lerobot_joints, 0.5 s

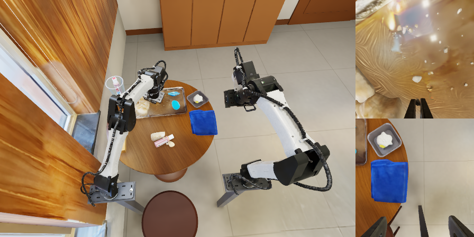R joints 13 72 79 -69 6 12, 284 -262 249, 47 0 -88, 0 -100 0, 69. L joints -26 143 129 -70 -10 -2, 471 111 41, 17 11 -98, -39 -91 -17, 6. Camera -193 2 900, 53 -2 -85, -7 -100 -3
{"right_j1.pos": 13.1, "right_j2.pos": 72.2, "right_j3.pos": 79.1, "right_j4.pos": -69.3, "right_j5.pos": 6.0, "right_j6.pos": 11.7, "right_grip.pos": 73, "left_j1.pos": -26.3, "left_j2.pos": 143.2, "left_j3.pos": 129.5, "left_j4.pos": -69.8, "left_j5.pos": -9.9, "left_j6.pos": -1.8, "left_grip.pos": 6}

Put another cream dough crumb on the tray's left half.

{"right_j1.pos": 13.1, "right_j2.pos": 72.2, "right_j3.pos": 79.1, "right_j4.pos": -69.3, "right_j5.pos": 6.0, "right_j6.pos": 11.7, "right_grip.pos": 74, "left_j1.pos": -26.3, "left_j2.pos": 143.2, "left_j3.pos": 126.4, "left_j4.pos": -64.9, "left_j5.pos": -8.8, "left_j6.pos": -3.2, "left_grip.pos": 3}
